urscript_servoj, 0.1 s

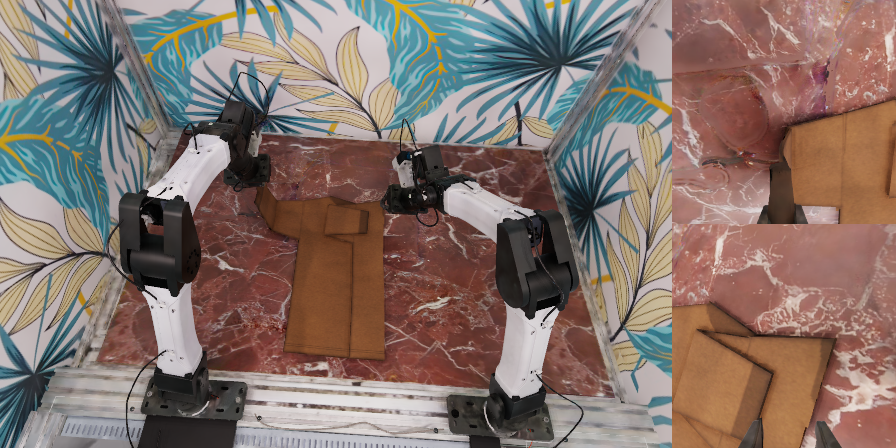R joints 20 117 85 -23 -15 13, 466 -86 74, 40 44 -80, 28 -90 -35, 29. L joints -6 115 101 -54 7 -9, 468 234 130, 34 -15 -93, 0 -99 16, 11. Camera -126 31 884, 54 1 -84, 5 -100 2
servoj([0.3542, 2.0464, 1.4761, -0.4008, -0.2686, 0.2324]) # right
rq_move(175) # right
servoj([-0.1031, 2.0058, 1.7572, -0.9452, 0.1170, -0.1571]) # left
rq_move(224) # left

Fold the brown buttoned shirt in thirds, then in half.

servoj([0.3320, 1.9943, 1.5081, -0.4803, -0.3071, 0.0518]) # right
servoj([-0.1461, 1.9655, 1.8738, -1.0534, 0.2077, -0.2615]) # left
rq_move(255) # left
